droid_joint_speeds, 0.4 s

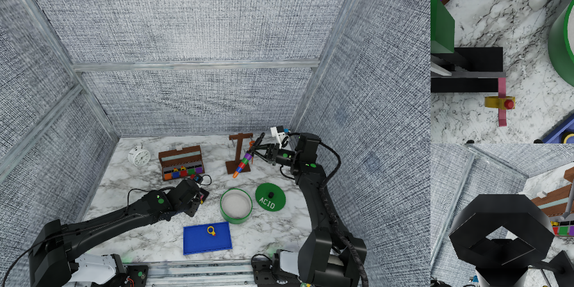R joints -13 80 65 -13 -74 36, 359 -222 318, 46 88 -14, 35 -32 -88, 20. L joints -54 86 61 -35 -11 -18, 243 22 133, 46 -29 -84, -55 -83 -1, 41. Camera -61 -66 846, 66 -1 -76, -3 -100 -1

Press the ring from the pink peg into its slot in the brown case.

[0.00, 0.00, 0.00, 0.00, 0.00, 0.00, 1.00, -0.21, 0.32, 0.08, 0.07, -0.58, 0.02, 0.55]
